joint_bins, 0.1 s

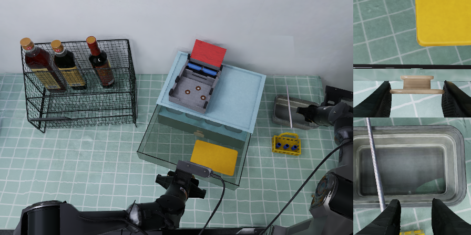R joints -28 98 -69 9 38 -17, 389 -465 140, 44 -11 -89, -27 -96 -1, 25. L joints -79 96 -58 45 44 -90, 182 -33 124, 55 -18 -82, -32 -95 0, 39. Camera -1 1 937, 43 -1 -90, 0 -100 1

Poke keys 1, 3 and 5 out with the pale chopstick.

130 131 125 130 128 125 66 128 128 128 128 128 128 86
